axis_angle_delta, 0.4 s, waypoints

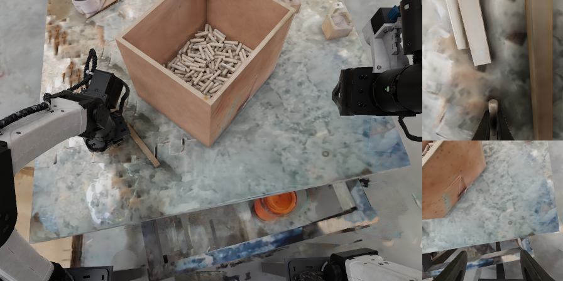R 292 -271 314, 46 1 -89, 0 -100 -2, 60. L 350 221 15, 17 10 -98, 46 -89 0, 8. Camera 45 -10 741, 37 -4 -93, -4 -100 2

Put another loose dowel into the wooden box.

right position: 0.0 0.0 0.0; rotation: -0.14 0.99 0.05 0.1; gripper: 6.0
left position: 1.5 -2.8 16.6; rotation: -0.03 -0.64 -0.77 25.8; gripper: 0.0
